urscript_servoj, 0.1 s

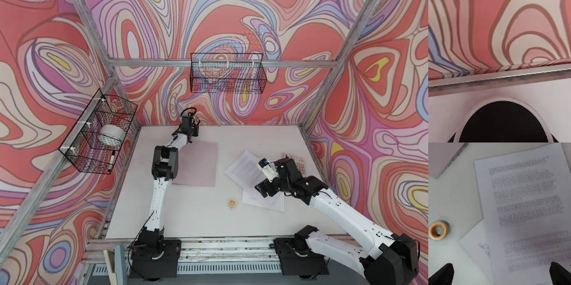R joints 28 59 43 -39 -4 -6, 240 -167 146, 48 33 -82, 56 -83 0, 88. L joints -10 154 126 -8 -1 -1, 687 195 33, 79 -11 -60, -13 -99 1, 59. Camera -115 72 873, 63 -2 -78, -2 -100 1
servoj([0.4836, 1.0297, 0.7480, -0.6733, -0.0662, -0.1018]) # right
rq_move(22) # right
servoj([-0.1667, 2.6882, 2.1962, -0.1459, -0.0202, -0.0218]) # left
rq_move(100) # left

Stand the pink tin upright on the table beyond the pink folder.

servoj([-0.1734, 2.7039, 2.2291, -0.1335, -0.0006, -0.0008]) # left
rq_move(112) # left
